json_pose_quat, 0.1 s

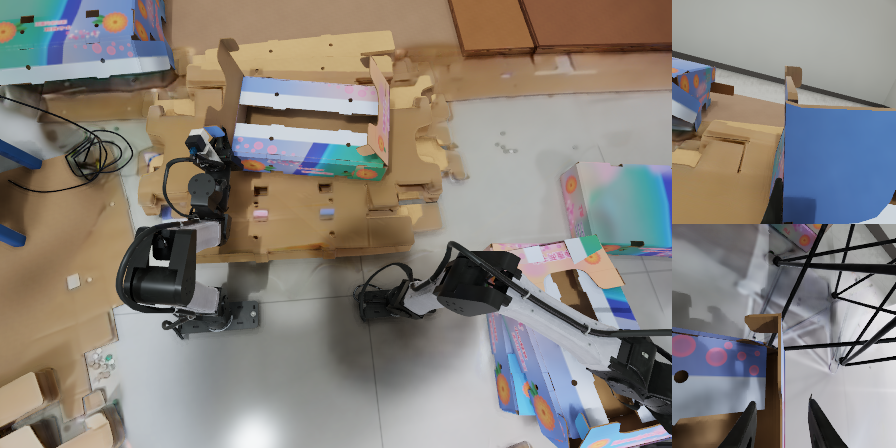R -266 -655 286, -32 -75 -58, -83 -8 56, 35. L 406 179 233, 99 -10 13, -14 -96 26, 3. Camera -151 -29 1017, 36 -6 -93, -8 -100 3
{"right": {"position": [-0.266, -0.655, 0.286], "rotation": [0.449, 0.728, -0.509, 0.094], "gripper": 0.035}, "left": {"position": [0.406, 0.179, 0.233], "rotation": [0.137, 0.656, 0.052, 0.741], "gripper": 0.003}}

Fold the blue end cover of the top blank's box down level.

{"right": {"position": [-0.272, -0.671, 0.269], "rotation": [0.444, 0.730, -0.512, 0.092]}, "left": {"position": [0.406, 0.181, 0.235], "rotation": [0.132, 0.655, 0.056, 0.742], "gripper": 0.000}}
